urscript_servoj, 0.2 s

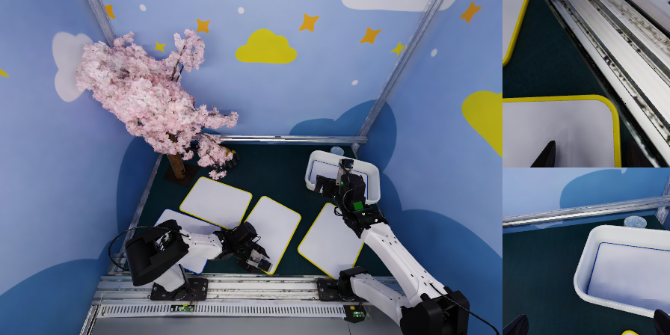R joints 13 58 44 -12 14 12, 345 -265 242, 90 -3 -43, -8 -99 -10, 96. L joints -58 89 27 9 33 59, 90 -4 21, -19 -71 -68, -82 49 -28, 56. Camera -126 55 888, 63 -1 -78, 0 -100 1
servoj([0.2314, 1.0175, 0.7739, -0.2181, 0.2369, 0.2181]) # right
rq_move(2) # right
servoj([-1.0105, 1.5498, 0.4645, 0.1500, 0.5749, 1.0214]) # left
rq_move(108) # left

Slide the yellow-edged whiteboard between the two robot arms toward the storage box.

rq_move(0) # right
servoj([-0.9997, 1.5775, 0.5286, 0.1440, 0.5618, 1.0228]) # left
rq_move(105) # left
